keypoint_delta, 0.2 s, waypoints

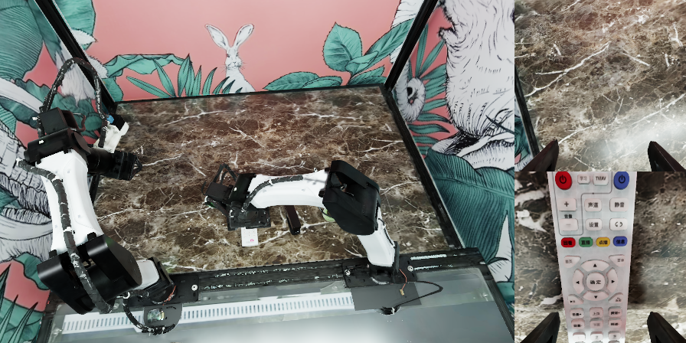R -37 827 323, 3 99 12, 100 -4 8, 75. L -360 627 411, 13 87 48, 97 0 -26, 76. Camera 853, -1 85 52, 100 2 0

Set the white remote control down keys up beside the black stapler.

R514430504488497506497502510 L500500500504500499495500501
